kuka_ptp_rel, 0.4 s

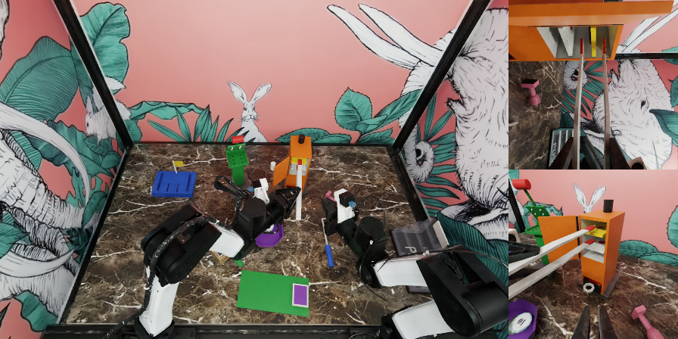R joints 18 84 15 64 -6 -1, 349 -165 159, 90 42 -11, 42 -91 0, 9. L joints -44 114 49 65 4 -88, 367 -74 177, 66 -75 0, -1 -1 100, 31. Camera -129 65 887, 64 -1 -77, 0 -100 2

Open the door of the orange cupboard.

R: GRIP(8.8)
L: PTP_REL {A1 0.83, A2 0.75, A3 2.16, A4 -0.79, A5 0.75, A6 -0.16}
L: GRIP(30.1)
